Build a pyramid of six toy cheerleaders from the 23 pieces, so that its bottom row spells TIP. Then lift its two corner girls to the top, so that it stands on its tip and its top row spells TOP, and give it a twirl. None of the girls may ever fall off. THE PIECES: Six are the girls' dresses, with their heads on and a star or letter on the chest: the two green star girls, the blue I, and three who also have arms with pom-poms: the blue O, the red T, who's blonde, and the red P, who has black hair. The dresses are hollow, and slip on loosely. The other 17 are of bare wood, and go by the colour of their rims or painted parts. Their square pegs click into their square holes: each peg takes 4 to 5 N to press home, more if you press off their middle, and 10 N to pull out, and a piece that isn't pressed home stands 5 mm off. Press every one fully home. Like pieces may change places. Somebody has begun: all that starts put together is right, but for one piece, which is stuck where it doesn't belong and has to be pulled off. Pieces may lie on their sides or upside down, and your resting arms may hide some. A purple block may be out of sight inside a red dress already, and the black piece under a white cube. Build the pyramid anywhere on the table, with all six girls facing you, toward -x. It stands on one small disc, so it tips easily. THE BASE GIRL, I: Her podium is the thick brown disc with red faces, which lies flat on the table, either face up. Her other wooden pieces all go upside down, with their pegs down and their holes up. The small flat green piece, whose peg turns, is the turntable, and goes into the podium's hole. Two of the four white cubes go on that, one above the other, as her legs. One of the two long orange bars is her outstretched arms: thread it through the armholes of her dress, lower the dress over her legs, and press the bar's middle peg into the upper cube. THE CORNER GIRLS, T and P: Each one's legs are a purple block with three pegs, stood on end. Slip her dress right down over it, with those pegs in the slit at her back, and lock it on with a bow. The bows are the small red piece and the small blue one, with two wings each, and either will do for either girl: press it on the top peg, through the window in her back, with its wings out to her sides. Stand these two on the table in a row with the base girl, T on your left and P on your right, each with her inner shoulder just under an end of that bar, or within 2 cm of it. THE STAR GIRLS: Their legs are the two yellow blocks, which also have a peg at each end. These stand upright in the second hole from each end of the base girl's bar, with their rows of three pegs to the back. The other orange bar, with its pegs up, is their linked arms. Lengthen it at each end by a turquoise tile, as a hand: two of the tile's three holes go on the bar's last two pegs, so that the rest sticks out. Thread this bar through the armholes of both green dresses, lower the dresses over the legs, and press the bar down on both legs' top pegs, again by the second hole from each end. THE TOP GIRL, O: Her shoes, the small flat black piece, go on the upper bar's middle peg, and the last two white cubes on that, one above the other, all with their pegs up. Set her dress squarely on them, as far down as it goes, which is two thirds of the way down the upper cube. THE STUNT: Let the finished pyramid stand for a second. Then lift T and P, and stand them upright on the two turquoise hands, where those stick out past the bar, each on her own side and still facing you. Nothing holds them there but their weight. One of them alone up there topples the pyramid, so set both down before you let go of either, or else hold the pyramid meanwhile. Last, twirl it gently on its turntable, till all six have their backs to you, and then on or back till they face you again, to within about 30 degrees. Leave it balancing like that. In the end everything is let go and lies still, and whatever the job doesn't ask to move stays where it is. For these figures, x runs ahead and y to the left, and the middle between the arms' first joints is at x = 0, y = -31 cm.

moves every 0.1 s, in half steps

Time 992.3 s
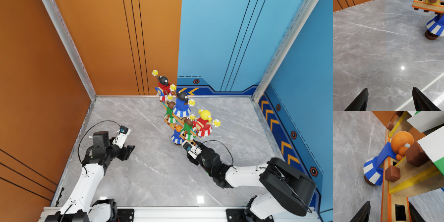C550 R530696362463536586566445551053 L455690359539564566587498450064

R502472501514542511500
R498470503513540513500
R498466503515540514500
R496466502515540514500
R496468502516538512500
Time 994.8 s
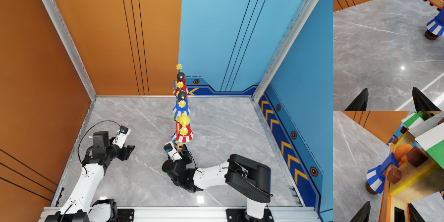C550 R517695359507523597581443508053 L455690359539564566587498450064

R503478499510510506500
R503478499508508505500
R504478500508508505500
R503478499508508505500
R503478499508508505500
R504478500508508505500
R504478500508508505500
R503478499508508505500
R503478499508508505500
R503478499508508505500
R504478500508508505500
R503478499508508505500
R503480499507508507500
R503480499507508507500
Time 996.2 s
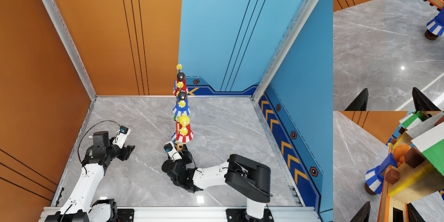C550 R517694359508522597582443506053 L455690359539564566587498450064

R503482499506506506500
R503482499507506504500
R503484499507506504500
R503484499507506504500
R503484499507506504500
R501484498507506504500
R501484498507506504500
R501486498506504506500
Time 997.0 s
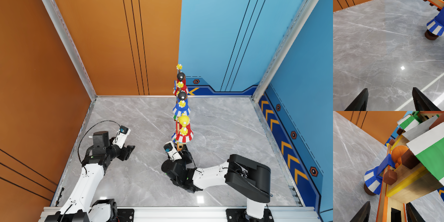C550 R518694359509521597582443505053 L455690359539564566587498450064

R503488499504504505500
R503488499504504505500
R503488499504504505500
R503488499504504505511
R503488499504504505511
R497484501506502506507
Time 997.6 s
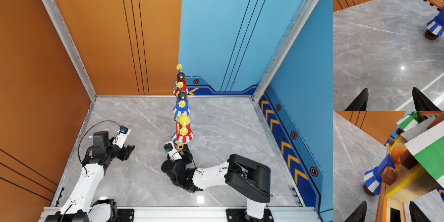C550 R518693359509521597582443504063 L455690359539564566587498450064

R492480502506500509500
R494480494508492510500
R499482487509486508500
R511494471506490502500
R516498463503492499500
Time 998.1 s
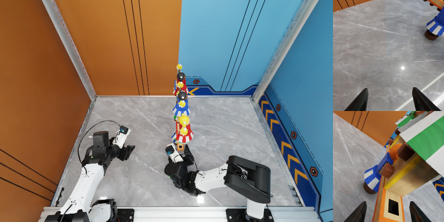C550 R518694357506518598582443505064 L455690359539564566587498450064

R510490459
R514490456501500503500
R516492456 L500510493494498501500
R519498455 L498518485489498502500
R525500461498504499500 L494524454484496506500
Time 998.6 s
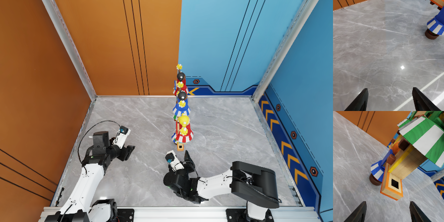C550 R518694348503518598583444508064 L455691358539565565587498451064

R530500467498504496500 L491528428484494511500
R533500474497502498500 L488528407483494513500
R530498479 L490536415481496511500
R554502475493502496500 L479548413482486517500
R574506469488502492500 L469552411485476524500
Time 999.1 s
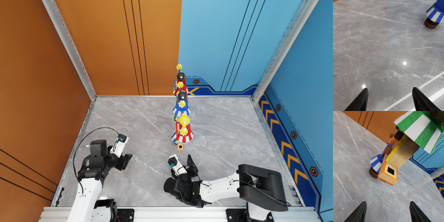C550 R521694344503520598583444509064 L453691347532569565589501454064

R578506471488502492500 L466550416488474523500
R583512470485500490500 L483530452499474521500
R587524468481498488500 L499526483503472518500
R595530463478496486500 L514524500508472517500
R595534466469492485500 L523512520519466519500
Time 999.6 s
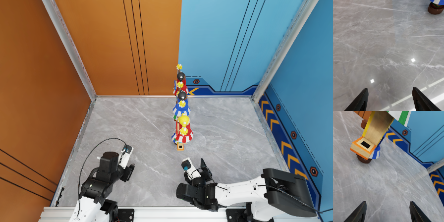C550 R537694337504528596581443513064 L456695337519570569591515460064

R593538469460490484500 L530498538528462520500
R580538475462490485500 L524494544529462518500
R571542489456484486500 L525496535535460520500
R568548501450478485500 L532490525543460522500
R549542501459480486500 L524486515538470515500
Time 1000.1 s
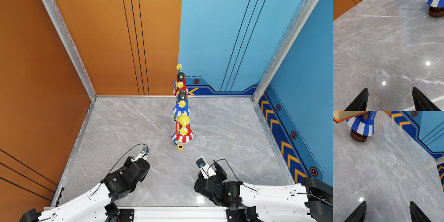C550 R551697336501546589580446527064 L468697340505564577589532468064

R547538497456476491500 L522480507542470512500
R555542492449470494500 L526464500552470507500
R555538492458476495500 L531466496543480506500
R544534476460472500500 L537466495543484504500
R532540461457466504500 L540458497544486497500
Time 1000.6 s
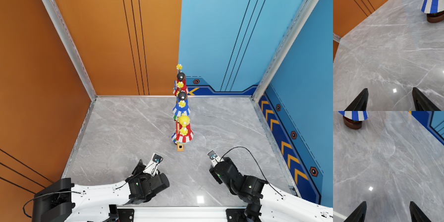C550 R563698339494564577580458542064 L478698338493548588586548481064

R546540461455472507500 L559458490544494497500
R537522457466472516500 L566464497539496499500
R517512454473468523500 L566466504535496497500
R507502455478466527500 L573468508533498497500
R497502460482468524500 L558470509527498498500
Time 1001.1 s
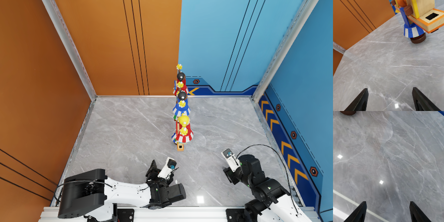C550 R576698336485572567584474547064 L494695337496533594586550486064

R487484480493470526500 L561470513523500501500
R481464500504472531500 L565470520522500502500
R484444518512476536500 L577472525523502505500
R481448519514478530500 L561476520520502506500
R479450536514480526500 L555480521519498507500
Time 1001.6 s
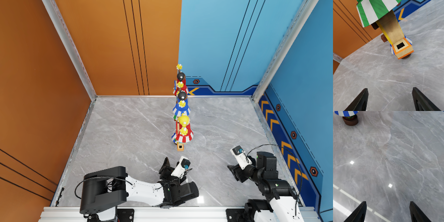C550 R579694337472570566586487549064 L509693341500526597586550487064

R483448556518484521500 L554482523518494505500
R495442575520492520500 L558488528517492506500
R500444571523496517500 L542492524516492505500
R496454566520494513500 L516494515512492508500
R491464558514494511500 L496494507510494506500
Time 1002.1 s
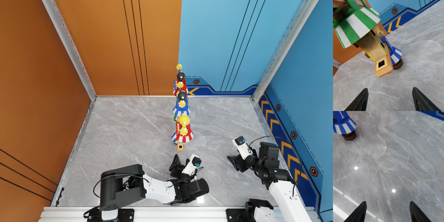C550 R581690346468567567587493549064 L519693344500521598586550489064

R492470554510494511500 L489496502507494507500
R493476548507496512500 L485498502506492509500
R493476541510496511500 L483502501505492510500
R493474533511496509500 L481504500505492510500
R492474531511496509500 L483504501504494509500
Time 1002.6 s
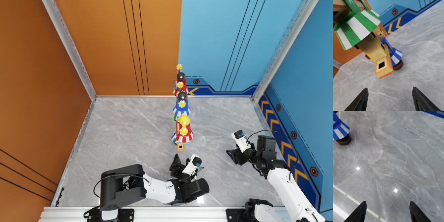C550 R581691354467568566588497548064 L520692344500520598585551490064

R492476528508494510500 L483504501505494508500
R493478526508494510500 L483504501505494508500
R493478526508496510500 L483506501504494509500
R492478521509494508500 L483506501504494509500
R490476515509494508500 L483506501505494508500
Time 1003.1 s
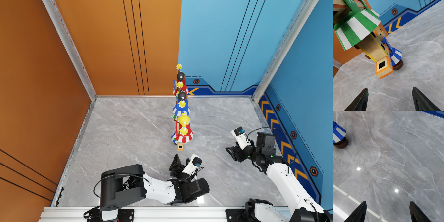C550 R582691358466568565588498547064 L520692344500520598585551490064

R489476510509494508500 L483506501505494508500
R490478508509494508500 L483506501505494508500
R488478507509494508500 L483506501504494509500
R488478507509494508500 L483506501504494509500
R488480507507494507500 L483506501502494508500
R488480507508494505500 L483506501502494508500
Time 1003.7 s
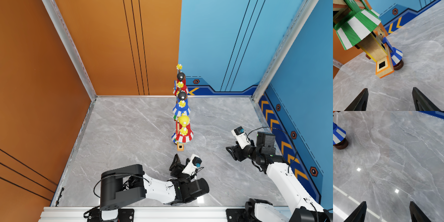C550 R582691358466568565588499547064 L519692344499520598585551490064

R490480505508494505500 L484506499503494507500
R491480506508494505500 L486504500504494505500
R491480506508494505500 L487502501504494505500
R490480505508494505500 L487502501504494505500
R490480505508494505500 L488504500504496505500
R490480505508494505500 L488504500503496507500
R491480506508494505500 L488504500503496507500
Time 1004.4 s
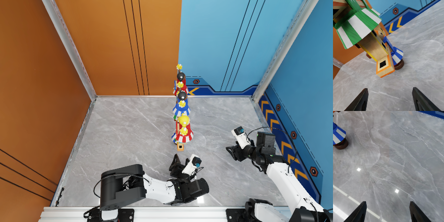C550 R582691358466568565588499547064 L519692344499520598585552490064

R491480506508494505500 L488504500503496507500
R491480506508494505500 L488504500503496507500
R491482506508494505500 L488504500503496507500
R491482506508494505500 L488504500503496507500
R492482505507494504500 L488504500503496507500
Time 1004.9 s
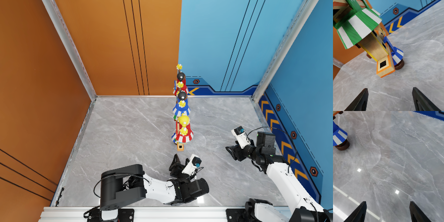C550 R581690358465567566588499548064 L519692344499519598585552491064

R492484505507496504500 L488504500503496507500
R492484505507496504500 L490504501501496506500
R493486503507496504500 L493504500
R493486503507496504500 L494502498
R493486503507496504500
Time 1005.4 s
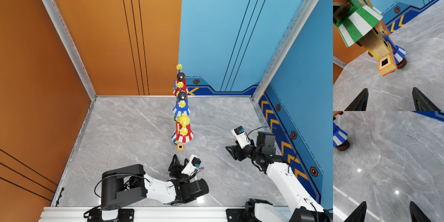C550 R581690359465567566588499548064 L517693344497519598584554492064

R493486503507496504500
R493486503507496504500
R494488501505496503500
R496492502
R497496501
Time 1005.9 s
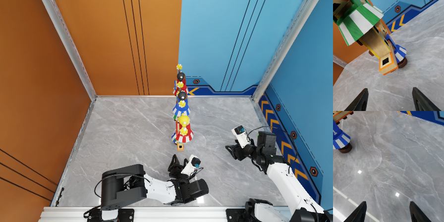C550 R581689359463564567587499549064 L517693344496519598584555493064

hold
hold
hold
L510492514502504497500
L517486525503506495500
L513490535502506497500
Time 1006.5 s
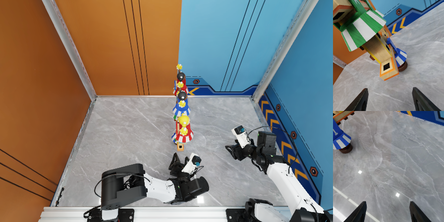C550 R580688359463564567587499549064 L518691347496517598585552494064

L507500538500506500500
L503510535498508503500
L505512534498508503500
L506512532498508503500
L507512530498508503500
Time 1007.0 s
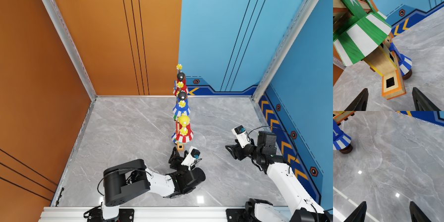C550 R580688359463564567587499549064 L517690354495516599585552496064

L507512526498510503500
L507510523496510502500
L507508519496510502500
L506510516496508502500
L506512516497508501500
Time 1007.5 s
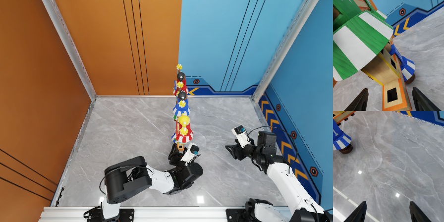C550 R580688359463564567587499549064 L517691358494516598585553496064

L504512517497506501500
L505508515497506501500
L508506510497506501500
L510504506498508499500
L512504503498508499500
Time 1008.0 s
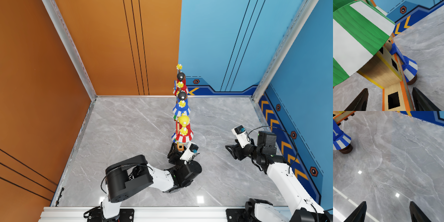C550 R580688359463564567587499549064 L516692360494517598584554496064

L512502503498508499500
L511504502498508499500
L511504502498508499500
L511504502498508499500
L511504502498506499500
L510504504498506499500
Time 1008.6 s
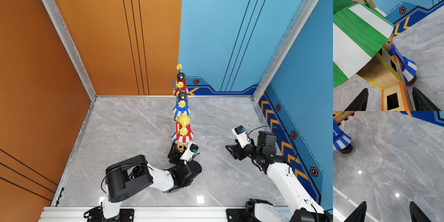C550 R580688359463564567587499549064 L516692360494517598584554496064

L508504503
L508502503
L506502502
L506502502
L506502502
L506502502
L506502502
L506502502
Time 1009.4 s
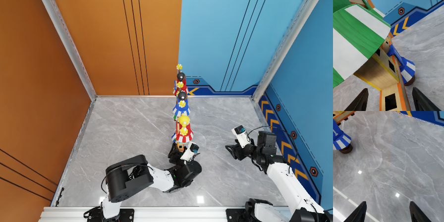C550 R580688359463564567587499549064 L517692360496517598584553494064

L503502502
hold
hold
hold
hold
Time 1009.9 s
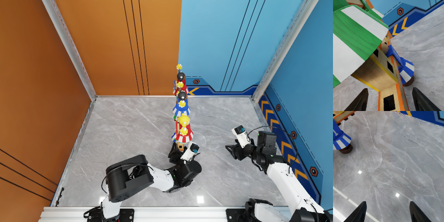C550 R580688359463564567587499549064 L517692361496517598584553494064

L500502500500502500488
L503502499500504500488
L501502498499506502493
L499506497497508501500
L495506497496510502500
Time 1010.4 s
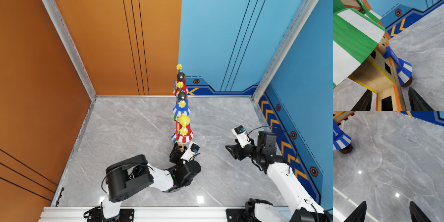C550 R580688359463564567587499549064 L518692361499518598584553491053

L492504497494512501500
L492498497496514500500
L492488497497516498500
L494480498496518495500
L494476498497520493500
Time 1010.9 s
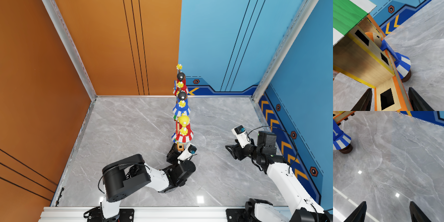C550 R580688359463564567587499549064 L516696361507523597581555481053

L495478497496522495500
L495482497496524495500
L495482497495526497500
L494482498495526497500
L492482497495528497500
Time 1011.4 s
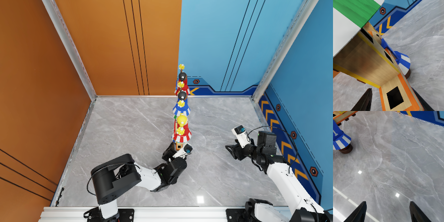C550 R580688359463564567587499549064 L514696361518527595578555470053

L494482498496530495500
L494482498498530496500
L494480498498532496500
L497480498499534497500
L497478498499534497500
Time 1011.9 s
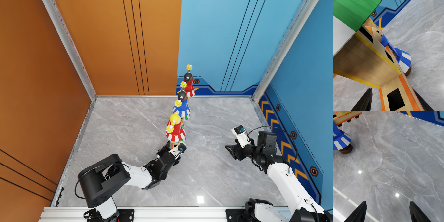C550 R580688359463564567587499549064 L510696362531533589572554455053

L497478498500536496500
L499478497500536496500
L498478499503538495500
L499476497503538495500
L499476497503538495500
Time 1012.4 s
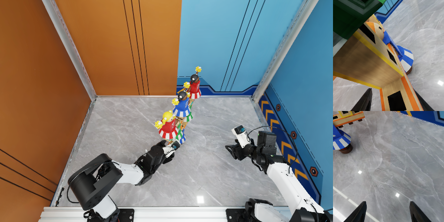C550 R580688359463564567587499549064 L506697365547536581562552441053

L501474498506540494500
L501474498506540494500
L501476498508540495500
L504476498509538494500
L506474499509538494500
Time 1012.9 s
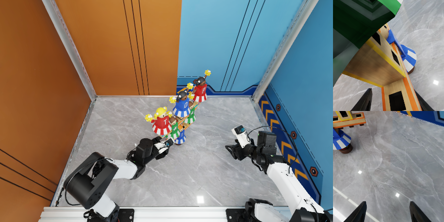C550 R580688359463564567587499549064 L502696368561535571551551431053

L506476502509538494500
L507478504509538494500
L509478508509538494500
L511476509510536492500
L511476509510536492500
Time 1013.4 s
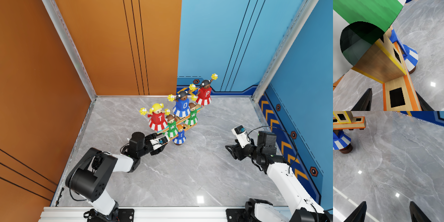C550 R580688359463564567587499549064 L500696371571533562541551425053

L511476509510534492500
L511478509510532492500
L511478509510532492500
L509480508510530492500
L508480510508530491500
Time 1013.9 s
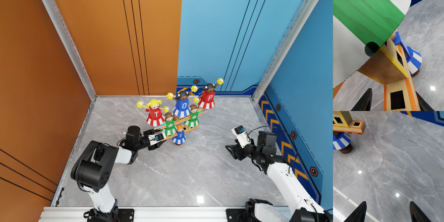C550 R580688359463564567587499549064 L499695376582529550531552420053

L509482508508528491500
L509482508508526491500
L510482506508524491500
L508484505507524493500
L508484505505522492500
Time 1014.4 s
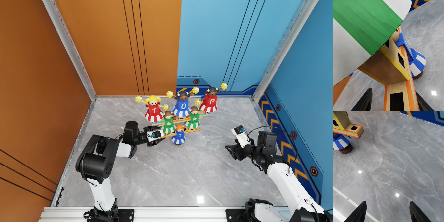C550 R580688359463564567587499549064 L500694379587524542525553419053

L506484506505520492500
L507486504504518493500
L507486504504516493500
L508488503503514495500
L506488502503512495500
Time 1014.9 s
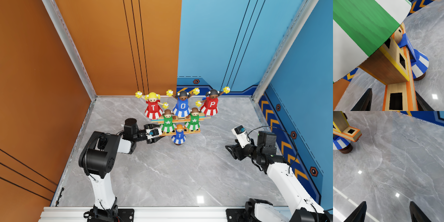C550 R580688359463564567587499549064 L500694381591521536520554418053

L506490502502508497500
L503490502502506497500
L504490500502506497500
L503490499502506497500
L504490498
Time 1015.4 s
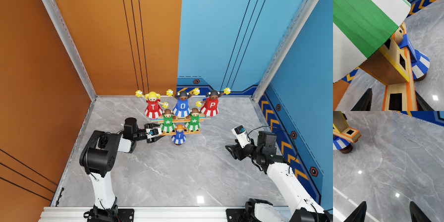C550 R580688359463564567587499549064 L500694382592520534519554418053

L504490498
L504490498
L504490498
L504490498
L503492499
L503492499
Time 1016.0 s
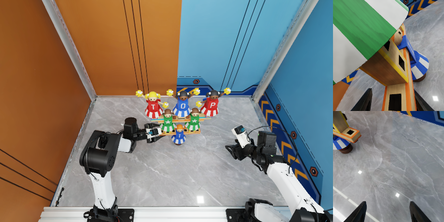C550 R580688359463564567587499549064 L500693382592519533518554418053

L502494501
L502494501
L502494501
L502494501
L502494501
L502494501
L502496501
hold
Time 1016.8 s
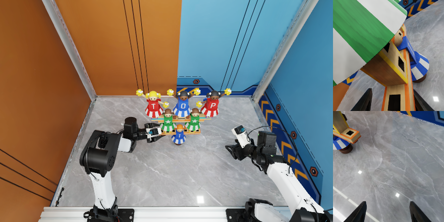C550 R580688359463564567587499549064 L500693382593519533518554418053

hold
hold
hold
hold
L500498500500500500513
L500498500500500500513
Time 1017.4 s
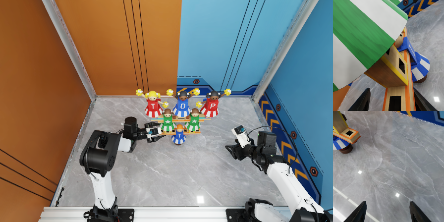C550 R580688359463564567587499549064 L500692382593518533518555418061

L500502500499498502508
L498506499
L493508496495492504500
L487510491494488506500
L481510485493488507500
L477510476493488507500
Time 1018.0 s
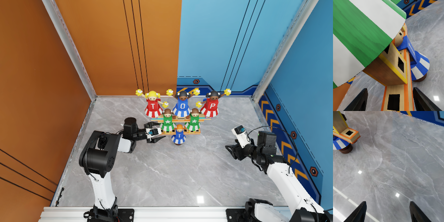C550 R580688359463564567587499549064 L499692381592519534519554418065

L466506478496492507500
L458508480497496505500
L452510486495498504500
L454512480493500503500
L456510476492502502500
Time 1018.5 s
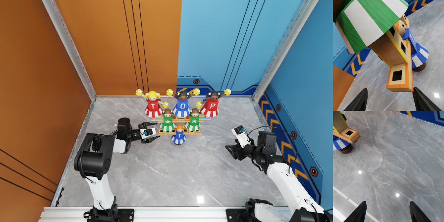C550 R580688359463564567587499549064 L491692382590520538522555419065

L457510475492502502500
L457498470485500498500
L460488465477496495500
L460462451468492487500
L460444439460488481500
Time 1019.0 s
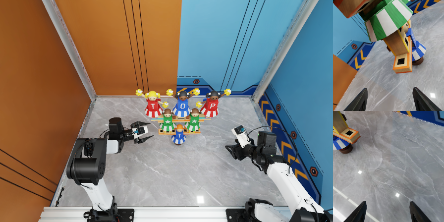C550 R580688359463564567587499549064 L482687379589520540527549417065

L456430420450486475500
L455424410444484469500
L456432394439482466500
L459442386437482462500
L469462388438484463500
